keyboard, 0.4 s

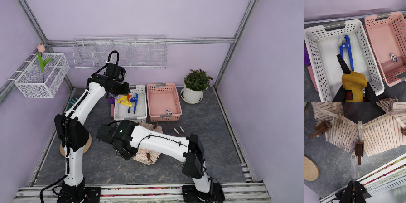R -129 705 285, -11 98 17, 72 20 -67, 6. L -155 660 633, 31 80 51, 95 -22 -23, 29. Camera 874, 0 77 64, 100 0 0

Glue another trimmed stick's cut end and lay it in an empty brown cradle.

R> r1 x6 L> d1 r1 w1 x29
